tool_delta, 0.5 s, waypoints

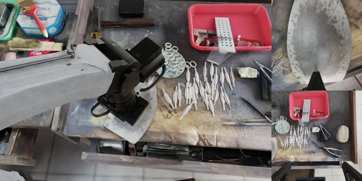R 312 253 194, 4 89 46, 100 0 -9, 95. L -43 514 168, 0 100 -1, 80 -1 -59, 3. Camera 551, -3 91 42, 100 4 0

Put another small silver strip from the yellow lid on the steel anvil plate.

R500500500 L500498517501499500497
